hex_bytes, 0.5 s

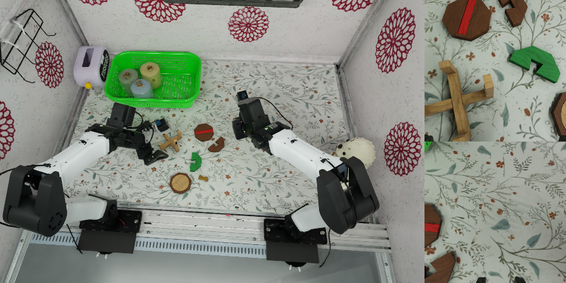R 106 776 500, -16 72 68, 96 -6 29, 21. L -178 811 425, 60 76 24, 37 0 -93, 93. Camera 912, 0 88 48, 100 0 0

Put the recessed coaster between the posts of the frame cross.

7FC7F58028037EB800C498A0B0B8556DC4B7A18003
